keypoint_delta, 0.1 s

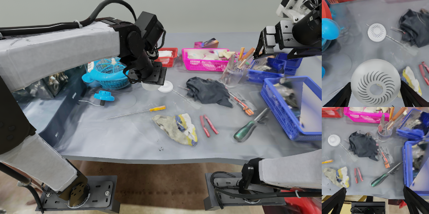R 304 233 365, -1 88 47, 100 1 1, 92. L -37 372 420, 18 88 43, 96 -7 -25, 77. Camera 537, 0 78 63, 100 0 0

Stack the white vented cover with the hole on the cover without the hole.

R500500500 L516493545469508486558496490
